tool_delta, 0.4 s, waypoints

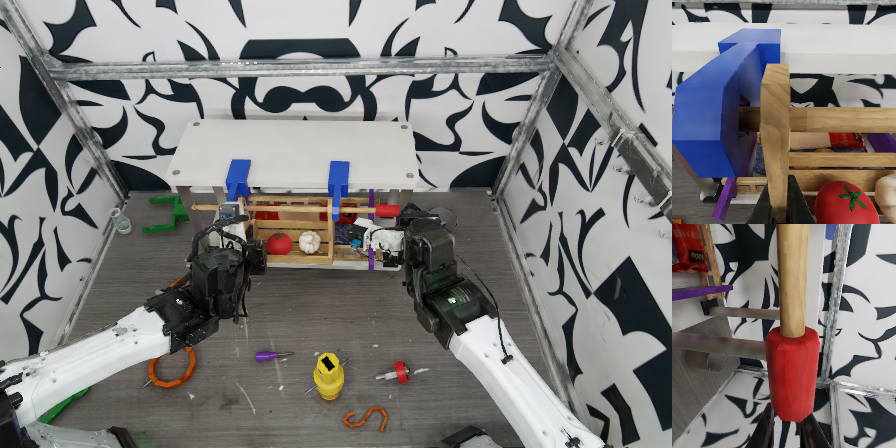R 133 553 480, 3 25 97, 2 -97 25, 19. L -178 608 483, 4 22 98, 100 -1 -4, 8. Camera 889, 0 77 63, 100 1 0

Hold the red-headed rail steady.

R496501502500499500536 L500500500499500500492
